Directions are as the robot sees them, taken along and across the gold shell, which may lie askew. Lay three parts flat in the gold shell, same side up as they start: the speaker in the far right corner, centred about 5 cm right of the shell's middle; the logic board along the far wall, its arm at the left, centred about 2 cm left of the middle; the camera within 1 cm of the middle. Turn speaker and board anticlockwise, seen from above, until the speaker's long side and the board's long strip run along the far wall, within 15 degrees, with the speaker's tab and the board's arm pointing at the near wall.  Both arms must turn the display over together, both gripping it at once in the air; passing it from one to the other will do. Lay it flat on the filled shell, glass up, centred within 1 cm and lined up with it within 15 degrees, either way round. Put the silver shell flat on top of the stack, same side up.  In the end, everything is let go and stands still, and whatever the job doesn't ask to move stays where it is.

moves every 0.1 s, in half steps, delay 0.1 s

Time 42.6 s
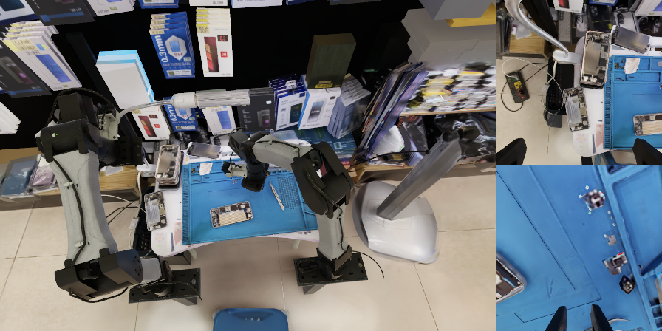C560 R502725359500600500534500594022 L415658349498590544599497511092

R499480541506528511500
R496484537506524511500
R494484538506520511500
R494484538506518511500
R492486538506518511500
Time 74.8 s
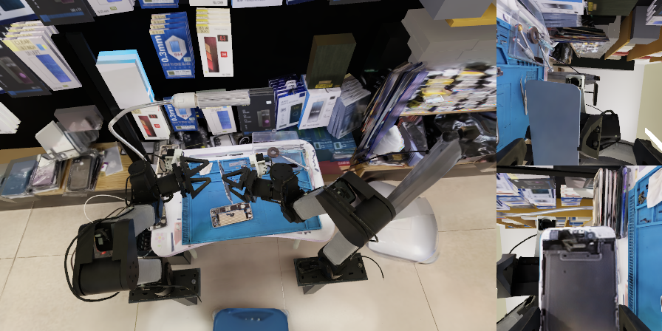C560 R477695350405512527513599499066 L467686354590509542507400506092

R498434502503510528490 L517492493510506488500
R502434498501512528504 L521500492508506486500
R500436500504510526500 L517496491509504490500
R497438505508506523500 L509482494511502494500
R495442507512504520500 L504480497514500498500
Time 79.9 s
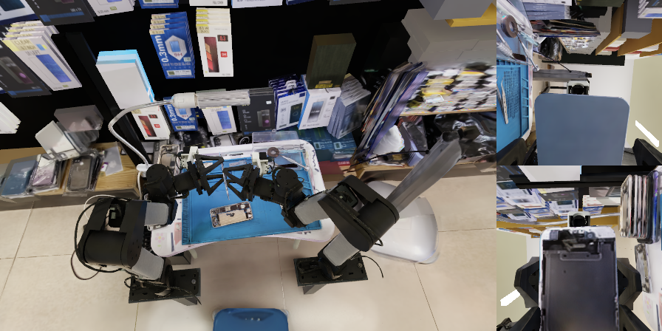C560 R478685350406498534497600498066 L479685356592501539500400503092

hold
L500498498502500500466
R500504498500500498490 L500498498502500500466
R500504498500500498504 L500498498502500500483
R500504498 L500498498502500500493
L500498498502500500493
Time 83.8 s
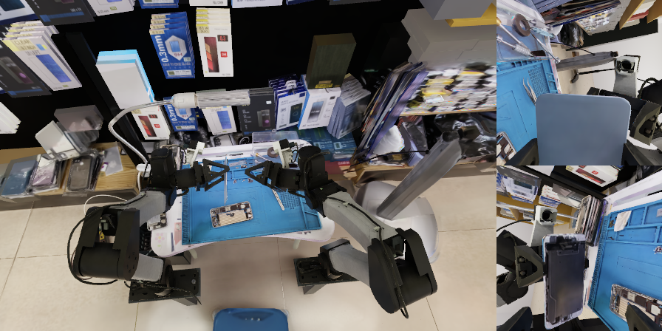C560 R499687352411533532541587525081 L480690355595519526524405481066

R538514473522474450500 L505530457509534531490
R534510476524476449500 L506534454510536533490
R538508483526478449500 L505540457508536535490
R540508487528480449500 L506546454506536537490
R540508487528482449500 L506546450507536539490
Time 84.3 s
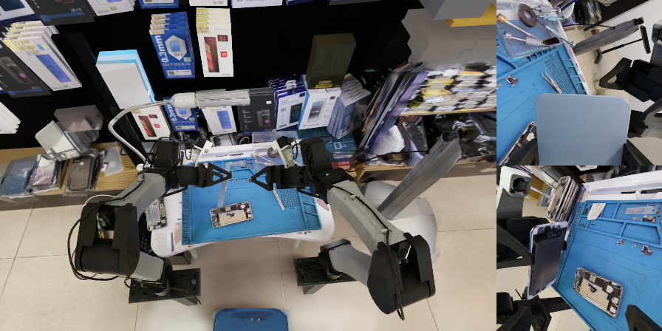C560 R505689350420554527560567544081 L480694353592537514539417461066

R541508489525482447500 L504542453507534539490
R541504491527484447500 L503538457509534539490
R539498491528482449500 L501536459509534539490
R539498491528482449500 L500534462507534539490
R541496493528482449500 L498534462507532539490
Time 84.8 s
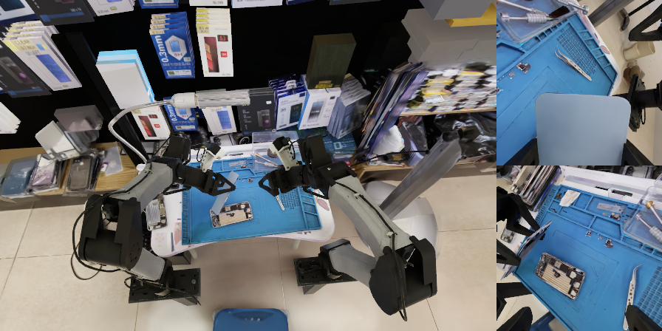C560 R512692350437571531572538558081 L482701349582558504548436441066

R541494493529484446500 L498534464507532539490
R540492495528484451500 L496534464507530539490
R538492496525486455500 L496532466507530539490
R528490499517492469500 L495532468507530541490
R518486499511494482500 L495532468507528541490
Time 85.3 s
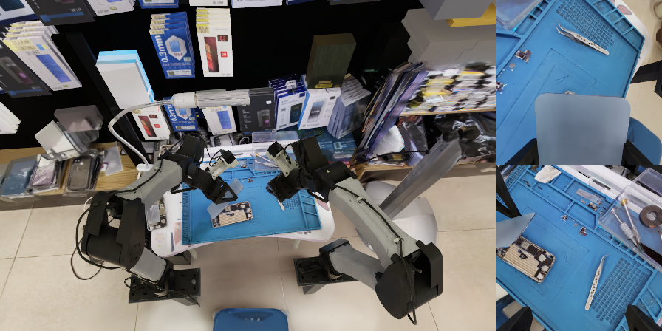C560 R518693349456581538573507568081 L483707345566575499548457423066

R512484500507496491500 L493532469509528541490
R508482499505498495500 L491534469509528543490
R506480499 L489534469509528543490
R504480497 L489532471509526543490
R502484498 L485524474502518534490
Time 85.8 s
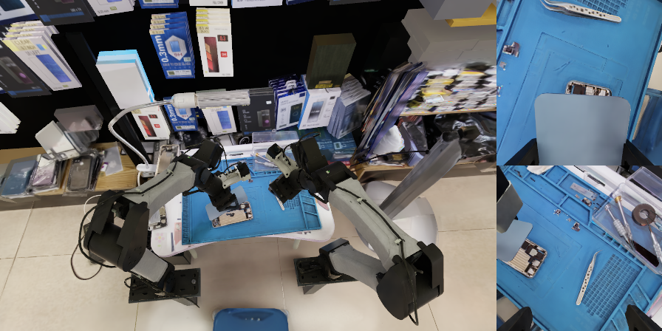C560 R519693349460583540572502570081 L484712343546589501539481410066

R502492498 L484524476501514530490
L482522477499512529490
L485524474499514531490
L487522474496512527490
L485524474496512527490
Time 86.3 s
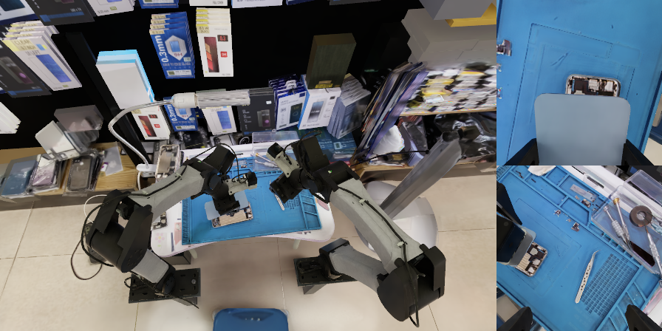C560 R520691349460583540571501570081 L484715341533594505531495405066

L483524474498512527490
L485520474496510525490
L484518476493506519490
L482516477491502516490
L482514479488500512490
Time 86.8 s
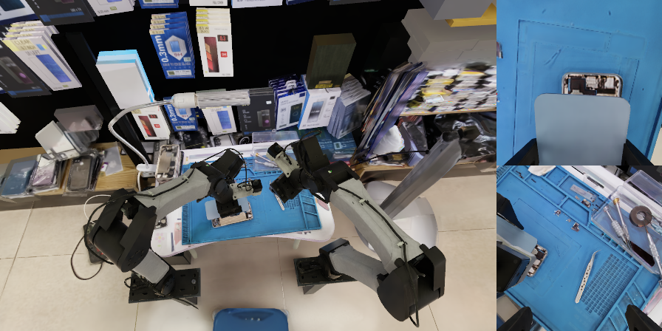C560 R520691349460583540571501570081 L484717341524597509524503403066

L484512476488500510490
L483512474486500511490
L486510478487500508490
L488506480489500508490
L494502487493500505490
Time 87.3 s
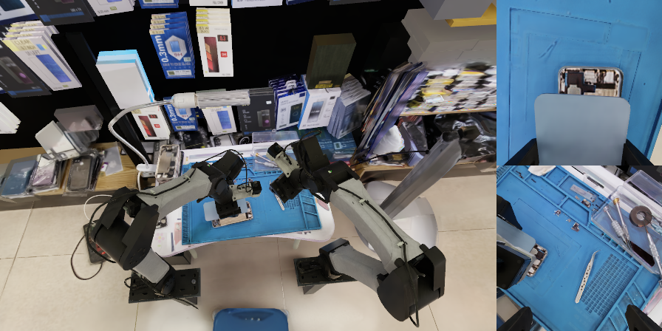C560 R520691349460583540571501570081 L483719339521598506524501403066

L497498492
hold
L503494504
L503494506
L505496505
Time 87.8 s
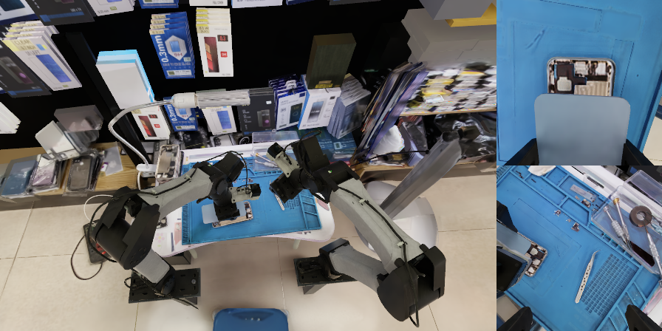C560 R520691349460583540571501570081 L482719337519598503523498403066

L503498504
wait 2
L509508503
L515516504
L521522505
L526522508
L522514510505498495490
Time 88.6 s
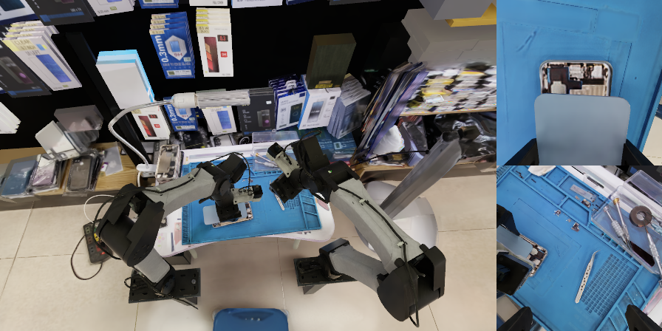C560 R520691349460583540571501570081 L483721336517599500522497403066

L523512514507498495490
L521512515507498495490
L520518513507498495490
L516514513505498495490
L514514512505496495490
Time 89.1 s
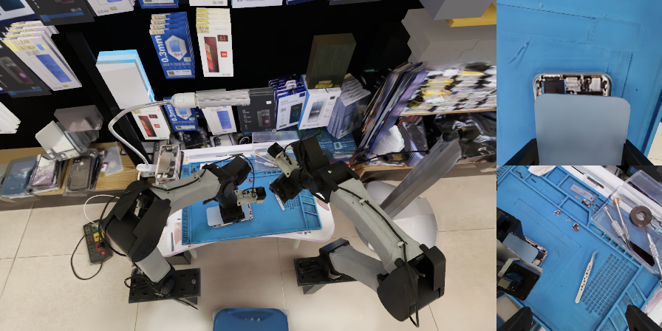C560 R520691349460583540571501570081 L486724337517599501522497402066

L510518510505496495490
L510522509505498495490
L507520507505498495490
L502520502
L500518500
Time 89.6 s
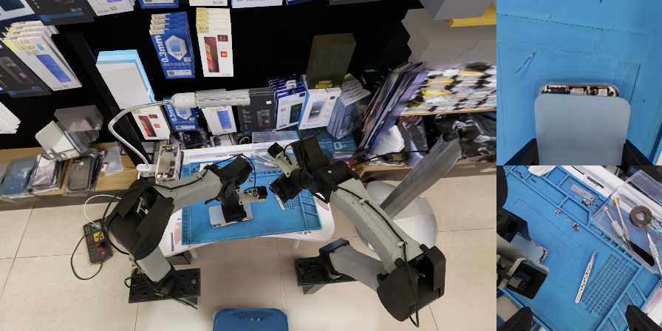C560 R520691349460583540571501570081 L487725338518598502522498403066

L500516498
L500514498
L500514498
L500510498
L502506502
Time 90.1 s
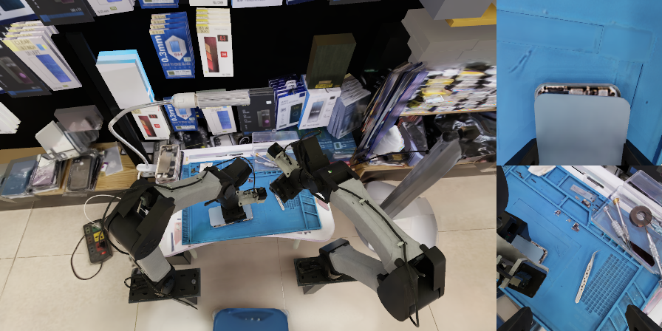C560 R520691349460583540571501570081 L487727338519598503523498403066

L502502502
hold
hold
hold
hold
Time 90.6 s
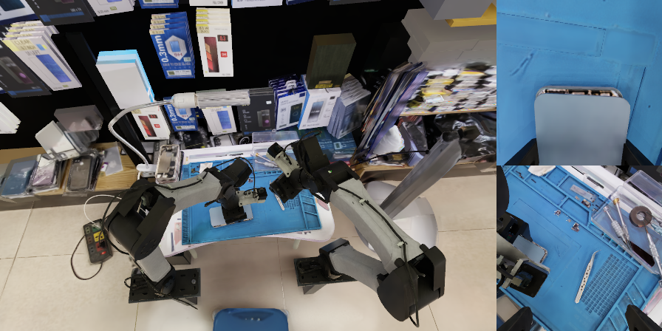C560 R520691349460582540571501570081 L487727338520598504523499403066

L498502498498500502514
L498502498498500502514
L500500498498500502510
hold
hold
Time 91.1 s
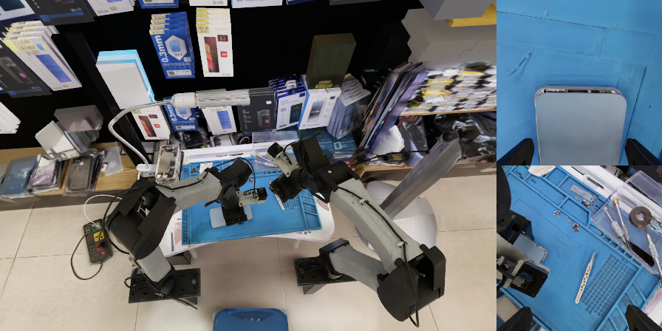C560 R520691349460582540571500570081 L487727338519598504523499403079

hold
L500476502
L501454504
L489440504502492498500
L474432502501484496500
L449446499501470494500
L431460502503458493500
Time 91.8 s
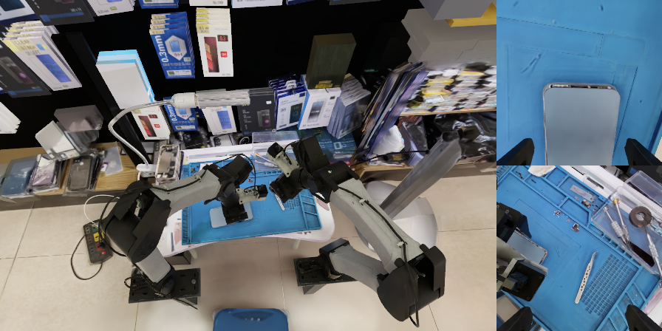C560 R520691349460582540571500570081 L487722338520598505526499403079

L417482500501450494500
L412496493501448494500
L417496500503448491500
L420492506509448490500
L425490513512448490500
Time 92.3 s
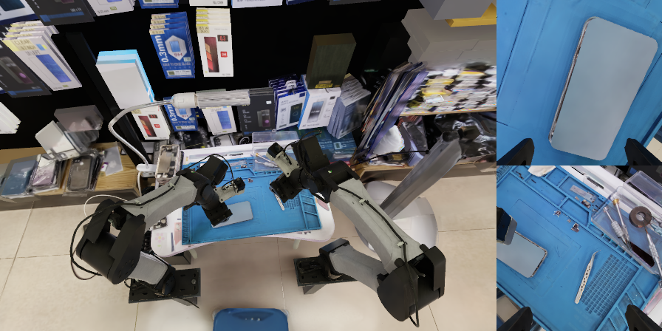C560 R520691349460582540571500570081 L471720337519598510554498416079

L428490516514448489500
L428490518514448489500
L426492521517448491500
L426492519517448491505
L426492519517448493505
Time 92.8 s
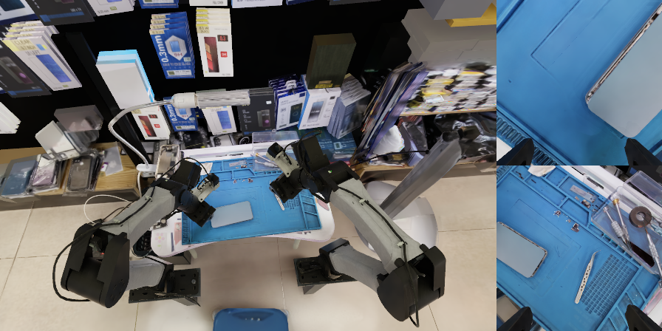C560 R520691349460582540571500570081 L456721337518596519579497438080

L426492521519448493500
L426492521519448495500
L424492519520448497500
L422492521520450497500
L421492522520450499500
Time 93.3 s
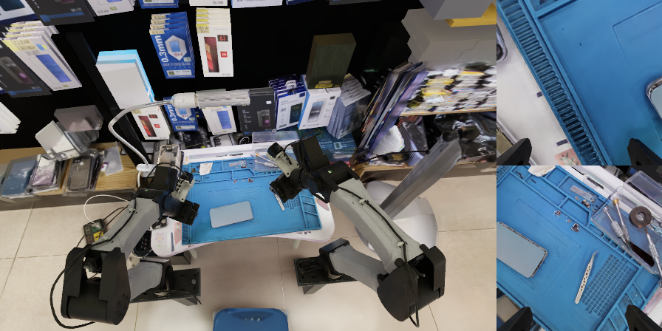C560 R520691349460582540571500570081 L441721337512595529595498468083

L421492522520450499500
L421490522520450501500
L424490521521452503500
L443488520521464503500
L450488519519468503500
